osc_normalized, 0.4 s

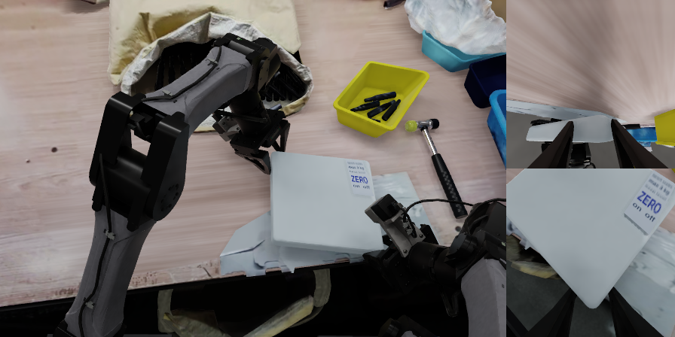R 180 -236 46, 41 39 -82, 64 -77 -4, 47. L 361 -50 50, -27 -38 -89, 84 -55 -2, 52. Camera -8 0 698, 47 -2 -88, 0 -100 2

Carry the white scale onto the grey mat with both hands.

[-0.029, -0.057, -0.189, -0.073, 0.082, -0.023, 0.07, 0.065, 0.073, -0.163, 0.076, -0.104, 0.009, -0.04]
